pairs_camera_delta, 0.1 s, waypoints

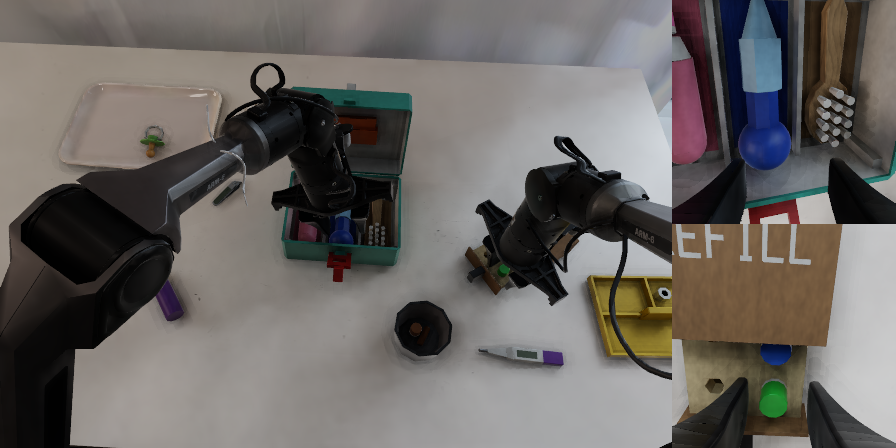R 251 69 726, 2 49 87, 48 76 -43, 34. L 11 -1 714, 24 54 81, 97 -6 -25, 46. Camera 693, 1 -50 -87

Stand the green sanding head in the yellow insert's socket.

R: position x=+0 y=+0 z=+0 rotation rx=-0.5 ry=-0.2 rz=+0.1 grip=-1 | L: position x=-3 y=-5 z=-8 rotation rx=-0.1 ry=-0.5 rz=+0.5 grip=-1
